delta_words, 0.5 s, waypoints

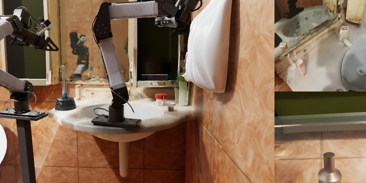R 203 -75 1129, 17 11 98, 6 -99 10, 49. L -416 27 1202, 66 43 61, 68 1 -74, 59. Camera 331, 0 20 98, 100 0 0

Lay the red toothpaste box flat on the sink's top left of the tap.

R left 33 up 6 near 56 tipaway 3 cw 19 tipleft 12 open 1 L right 0 tipaway 0 open 1
